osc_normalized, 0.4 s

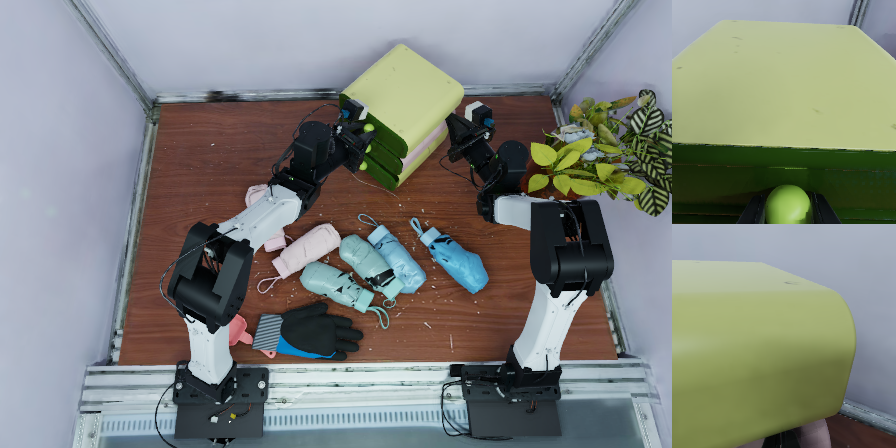R 564 -212 153, 89 46 -2, 46 -89 2, 0. L 509 -13 190, 69 -67 -27, -69 -72 3, 23. Camera 15 45 927, 35 1 -93, -1 -100 -2

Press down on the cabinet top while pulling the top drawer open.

[0.281, 0.126, -0.005, 0.001, 0.005, 0.191, 1.00, -0.038, -0.098, -0.004, 0.012, -0.007, 0.550, 0.71]
